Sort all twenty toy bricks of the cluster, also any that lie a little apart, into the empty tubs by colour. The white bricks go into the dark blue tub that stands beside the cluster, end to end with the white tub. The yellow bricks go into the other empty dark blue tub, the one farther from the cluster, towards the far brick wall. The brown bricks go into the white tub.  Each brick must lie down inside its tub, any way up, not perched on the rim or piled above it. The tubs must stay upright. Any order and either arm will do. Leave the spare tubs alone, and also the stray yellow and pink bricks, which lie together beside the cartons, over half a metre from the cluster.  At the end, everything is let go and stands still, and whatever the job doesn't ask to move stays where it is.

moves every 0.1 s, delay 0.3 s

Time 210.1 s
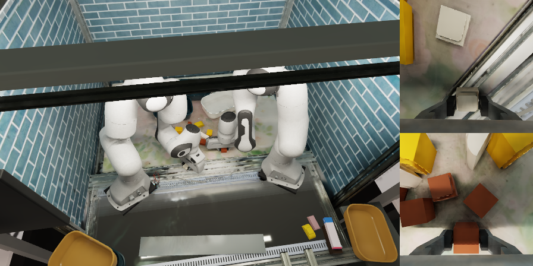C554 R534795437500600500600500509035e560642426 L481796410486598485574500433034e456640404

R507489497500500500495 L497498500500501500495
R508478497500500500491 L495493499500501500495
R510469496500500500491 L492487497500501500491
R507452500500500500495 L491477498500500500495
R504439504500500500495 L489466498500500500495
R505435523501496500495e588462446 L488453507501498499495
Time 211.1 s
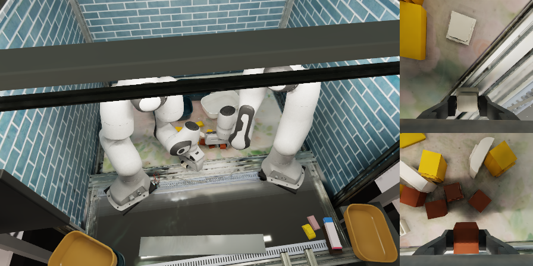C554 R532782440500600498600501510030e576634422 L480789412485598484576501435031e447636399

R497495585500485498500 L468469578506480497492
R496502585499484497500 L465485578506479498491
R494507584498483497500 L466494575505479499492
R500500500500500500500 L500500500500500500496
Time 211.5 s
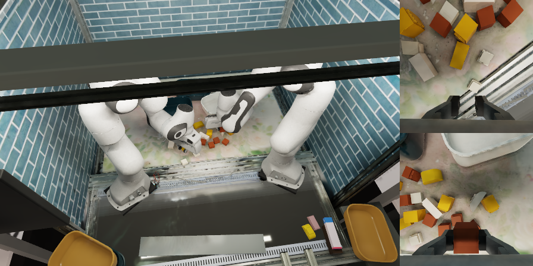C554 R531771463497600502597502523030e586631420 L474774431493599486587499451018e432630393

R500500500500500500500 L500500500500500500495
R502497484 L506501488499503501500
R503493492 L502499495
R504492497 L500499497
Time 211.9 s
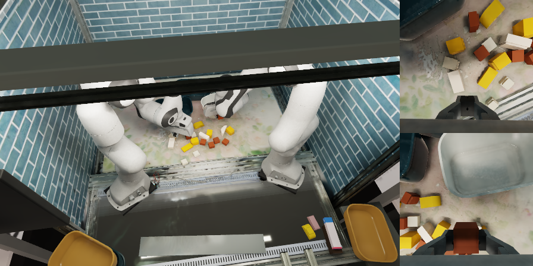C554 R529773477497600501596503529030e582633428 L467773443497599488593498463000e428630395

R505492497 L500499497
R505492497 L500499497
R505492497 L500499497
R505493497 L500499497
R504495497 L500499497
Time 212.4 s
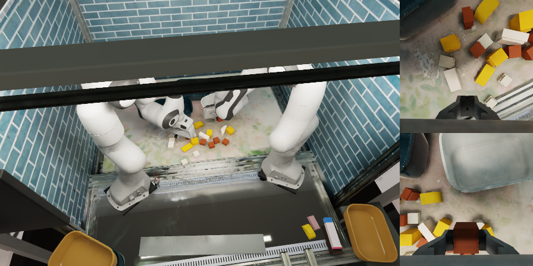C554 R529773476497600501596503529031e582633427 L468773443497599488593499462000e428630394

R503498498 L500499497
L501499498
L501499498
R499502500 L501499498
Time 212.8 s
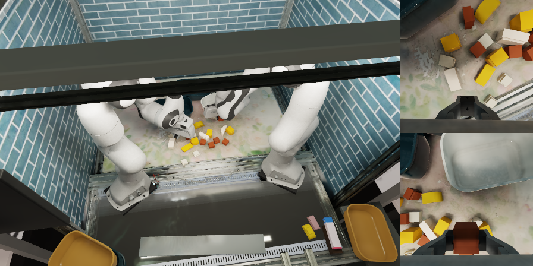C554 R530771475496600502596503530031e584632425 L468773442496599488593499463000e428630394

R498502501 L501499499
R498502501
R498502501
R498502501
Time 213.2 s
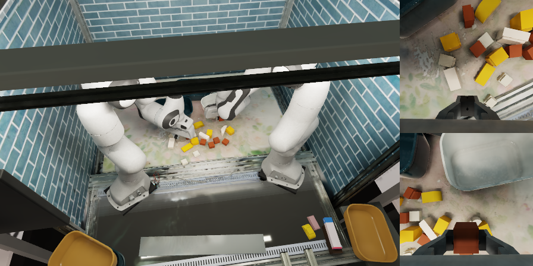C554 R530771475496600502596503530031e584632424 L468773442496599487593499463000e428630394

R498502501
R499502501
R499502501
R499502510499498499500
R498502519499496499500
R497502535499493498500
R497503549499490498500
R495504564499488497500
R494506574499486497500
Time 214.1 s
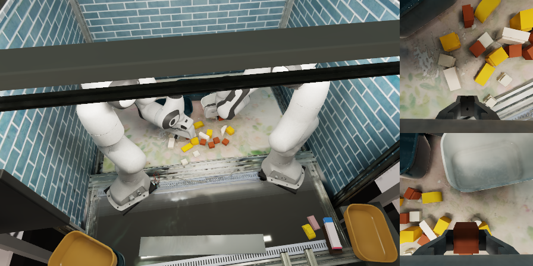C554 R529770477497600502595502532031e584633426 L468773442496599487593499463000e428630394

R493513570499487497500
R493519563499489497500
R495522543499492498500
R497521526499495498500
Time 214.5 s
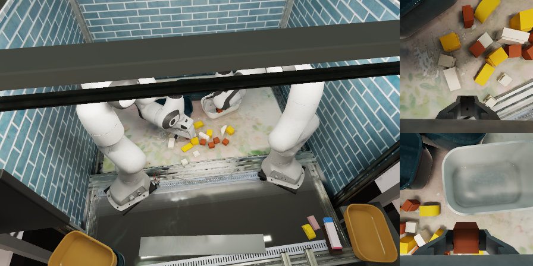C554 R528770495498600501591501542031e581636434 L468773442496599487593499463000e428630394

R499514514499496498500
R501506508500497499500
R502501507501497499500
R503498506
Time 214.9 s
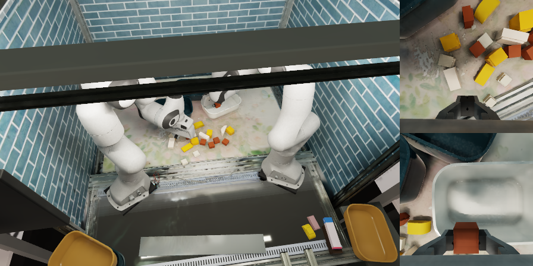C554 R526776504500600499589501546031e577640442 L468773442496599488593499463000e428630394

R503498506
R503498505
R503498505
R503499504
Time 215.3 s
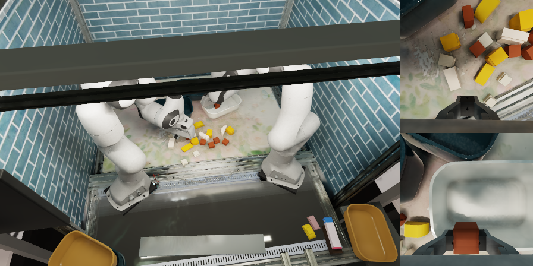C554 R525776504500600499588500547031e576641443 L468773442496599487593499463000e428630394

R502499502
hold
hold
hold
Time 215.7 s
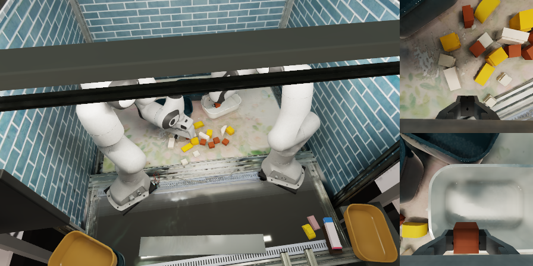C554 R526776506501600500587499549031e576641444 L468773442496599487593499463000e428630394

hold
R496510503 L501499499501502500540
R493521507 L503498497501503500540
R493532506 L508498489502511499540
R494541506 L512498482503518499519
R496543504 L519500470505529498507
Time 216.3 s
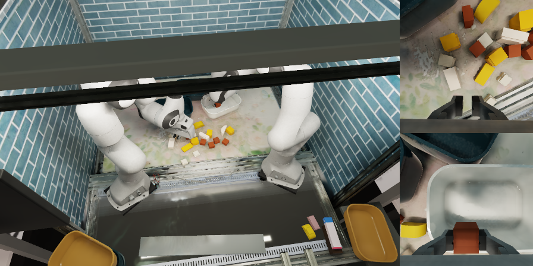C554 R526776506501600500587499549031e576643445 L468773442496599488593499463034e428630393

R497541503 L524501461507537496500
R498531503 L531511454509544495500
R498522503502502501500 L534520450509548494500
R498512504502502501500 L524533457507539495500
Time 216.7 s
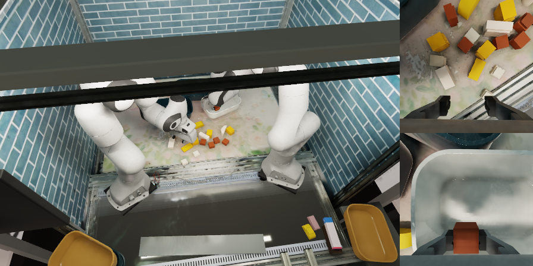C554 R526787506502600498587500550031e572647450 L474772435496599491582498443051e428629391

R498506504503502501500 L513546466503529496500
R499501502503502501514 L501547479500516498500
R500498501503502501513 L495543487498507500500
R501492498503502501509 L496532494498503501500
